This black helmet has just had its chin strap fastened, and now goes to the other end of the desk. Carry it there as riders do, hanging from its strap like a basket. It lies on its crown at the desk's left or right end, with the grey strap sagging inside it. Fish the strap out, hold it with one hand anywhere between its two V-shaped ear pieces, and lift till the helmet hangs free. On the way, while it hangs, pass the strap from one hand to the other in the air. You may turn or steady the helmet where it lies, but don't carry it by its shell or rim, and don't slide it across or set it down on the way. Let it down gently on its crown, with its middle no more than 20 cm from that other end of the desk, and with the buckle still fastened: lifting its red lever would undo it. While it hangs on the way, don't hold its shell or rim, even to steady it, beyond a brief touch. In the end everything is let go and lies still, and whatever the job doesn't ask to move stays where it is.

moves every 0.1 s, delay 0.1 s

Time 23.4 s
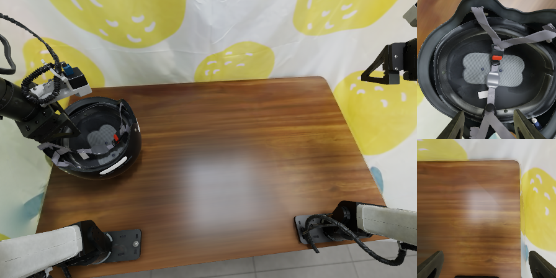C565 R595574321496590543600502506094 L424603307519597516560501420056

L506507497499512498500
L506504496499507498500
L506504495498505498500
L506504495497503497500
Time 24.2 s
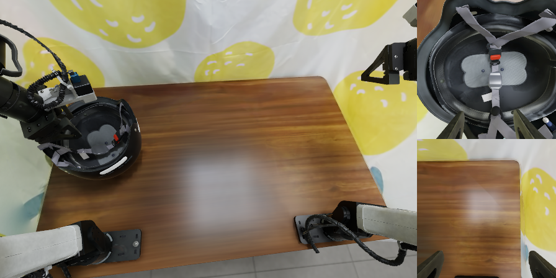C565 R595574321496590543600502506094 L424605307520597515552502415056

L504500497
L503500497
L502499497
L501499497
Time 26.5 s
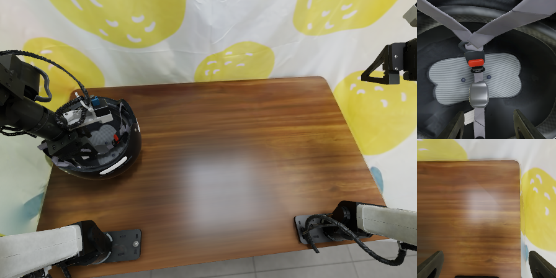C565 R595574321496590543600502506094 L428622302525597506551492414056

L495531513509497504500
L494529513508497504500
L494523513507497503500
L494519512506497503500
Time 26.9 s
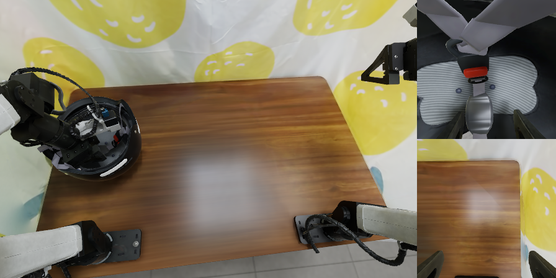C565 R595574321496590543600502506094 L428631303524597510551496414056

L495513509504498503500
L496510507503498502500
L496508505502498502460
L497507504502498502460
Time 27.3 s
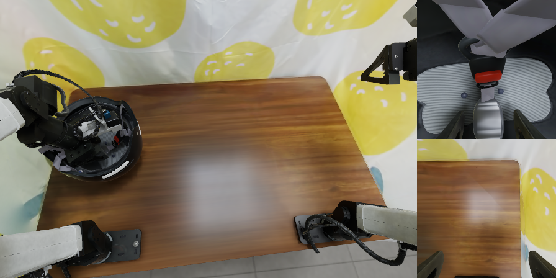C565 R595574321496590543600502506094 L428632305523597512551499414037

L497507503501498502463
L497507502501498501468
L498507501501498501468
L498505500500498501468
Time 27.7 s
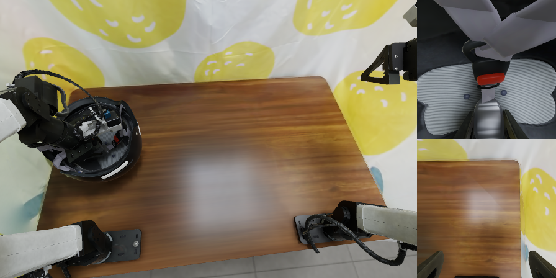C565 R595574321496590543600502506094 L428633305522597514552500414033

L498503500
hold
hold
hold
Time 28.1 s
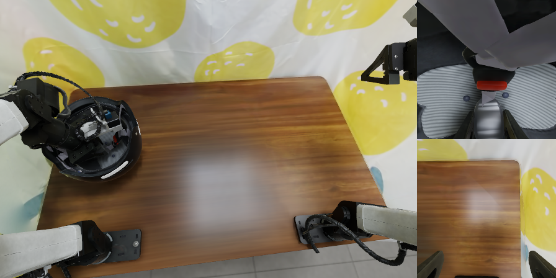C565 R595574321496590543600502506094 L427634305522597514553500415033

hold
hold
hold
hold
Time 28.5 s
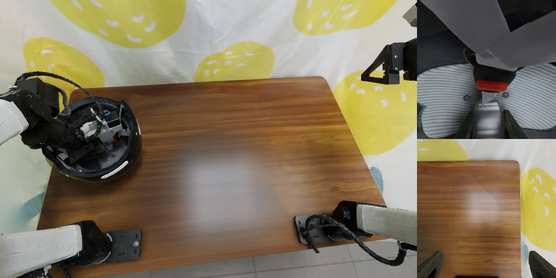C565 R595574321496590543600502506094 L427634305522597514553500415033

hold
hold
hold
hold
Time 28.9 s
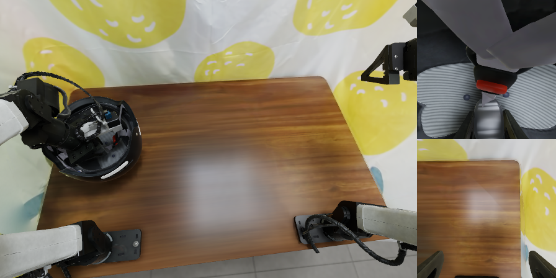C565 R595574321496590543600502506094 L427634305522597514553500415033

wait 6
L500495500
L500491501
L500480501
L500469501501500500490
L501455502503500500490
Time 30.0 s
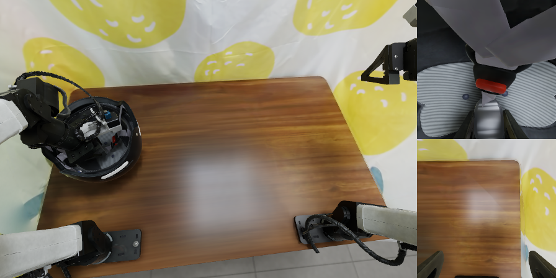C565 R595574321496590543600502506094 L427633305521597511553499415033

L503443504506500499490
L506433503508500499490
L510427503510500498490
L515422500512501498490
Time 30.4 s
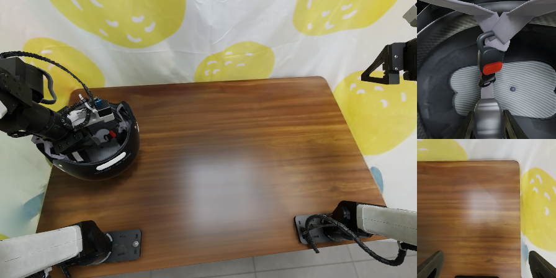C565 R595574321496590543600502506094 L425618308517597517553506415033

L518421497513501497490
L519422496515501496490
L518425498516500495490
R497499500501498501460 L517427499517501495490
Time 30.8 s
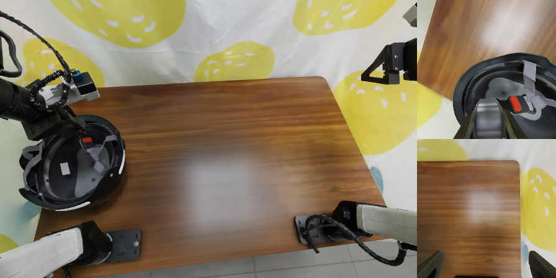C565 R595574321496590543600502506094 L427595309515594531552518417032

R494499500502497502460 L516428498518501495490
R485498501504493505469 L515432498517502495490
R478497502506489507489 L514434499517502496490
R467493502510483510494 L519437504520504495490
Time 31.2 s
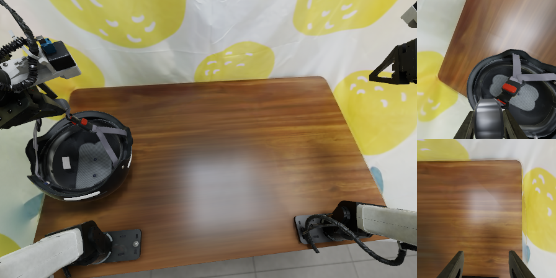C565 R593575321492590544600505509044 L429578307517590539552526419032

R459489503513478512500 L524441509522506493490
R451487503516474514500 L535454512517509489490
R446485505517471516500 L544461512512511486490
R440484505519468518500 L553470514508512483490
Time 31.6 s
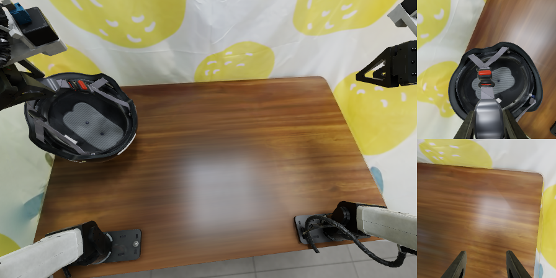C565 R581574322472583549595515529044 L435567309522585548549533419032

R437482506520466520500 L556477515506512481490
R434480505522464521500 L561479517505512480490
R432477505523463522500 L564476521506511479490
R431475504525462523500 L567474525505511479490
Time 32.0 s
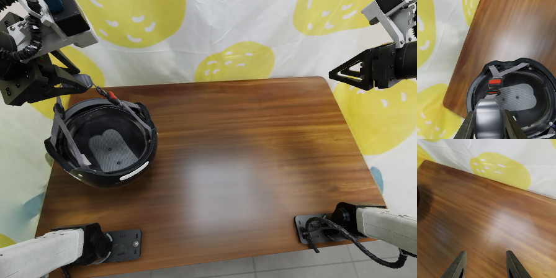C565 R564573324443568547577525558044 L451568310538585537542520412032

R431473503525462524500 L569472529504510480490
R434474502525463524500 L570469531506509480490
R435474503524464524500 L571468530506509480490
R439478502522465523500 L568469525506508480490
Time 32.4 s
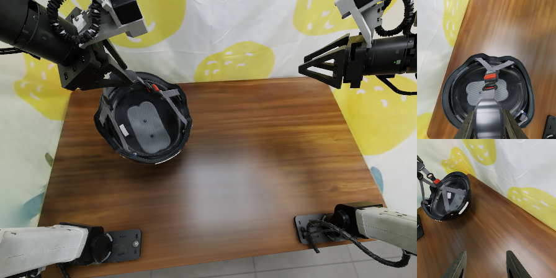C565 R544569325417545534548524585044 L470569316549583526534509406032

R443478501522467522500 L567469524505508480490
R449478500521469521500 L563469521505507480490
R454479498519472519500 L561468521505507480490
R461481497516475517500 L554467519506506482490
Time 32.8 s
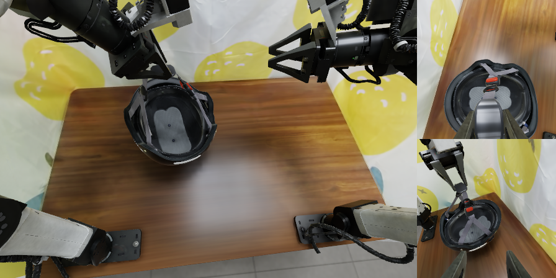C565 R528566327404525514517513598044 L486570320556581517529500404032

R467484495513478515500 L549465518507506482490
R476486495510483512500 L540466514506505484490
R483489495507487509500 L532467510505504486490
R490491495504491506500 L524469506505504487490
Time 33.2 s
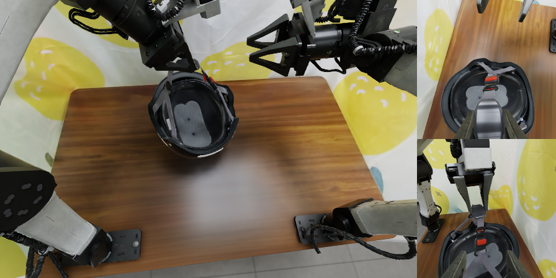C565 R520563328401513500500503600044 L496569325560579515526499404032

R494495495502494504500 L518472500504504488490
R496497496501495502500 L514474495503504489490
R497499496500496502500 L514474495504504489490
R497501496499496501500 L514474496504504489490
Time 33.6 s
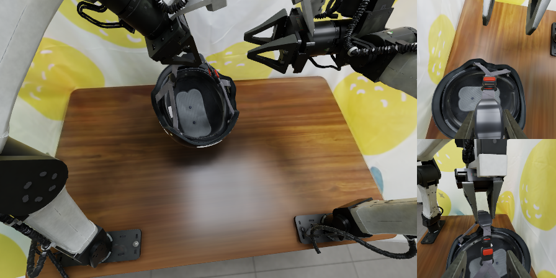C565 R519561327401511498498500600044 L497568326560579515526498404032

R497501496499496501500 L514474497504504489490
R497502497498497500500 L514476497504504489490
R498502498 L511483498503503491490
L508491499502502494490
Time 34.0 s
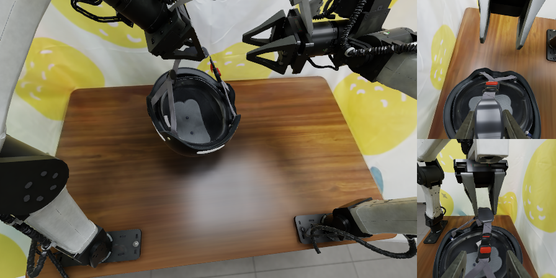C565 R518562326401510495495501600044 L499563325565574515524498403032

L505493502503501496490
L503495502503500498490
L501497502
hold
